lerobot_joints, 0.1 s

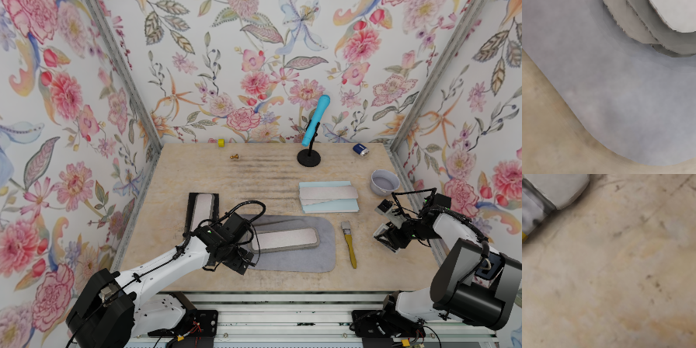R joints -28 82 47 -46 -29 -69, 265 -353 73, 36 36 -86, 68 -73 -2, 64. L joints -40 68 39 -45 -3 -10, 183 161 66, 25 -13 -96, -50 -87 -1, 90. Camera -124 67 863, 64 1 -77, 0 -100 -1
{"right_j1.pos": -28.2, "right_j2.pos": 82.4, "right_j3.pos": 47.4, "right_j4.pos": -45.5, "right_j5.pos": -29.4, "right_j6.pos": -68.6, "right_grip.pos": 70, "left_j1.pos": -39.9, "left_j2.pos": 68.2, "left_j3.pos": 39.2, "left_j4.pos": -45.1, "left_j5.pos": -3.0, "left_j6.pos": -9.6, "left_grip.pos": 99}

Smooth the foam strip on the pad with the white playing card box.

{"right_j1.pos": -28.1, "right_j2.pos": 81.1, "right_j3.pos": 47.7, "right_j4.pos": -46.0, "right_j5.pos": -32.7, "right_j6.pos": -69.5, "right_grip.pos": 58, "left_j1.pos": -39.9, "left_j2.pos": 67.1, "left_j3.pos": 40.5, "left_j4.pos": -42.6, "left_j5.pos": -3.7, "left_j6.pos": -9.3, "left_grip.pos": 100}
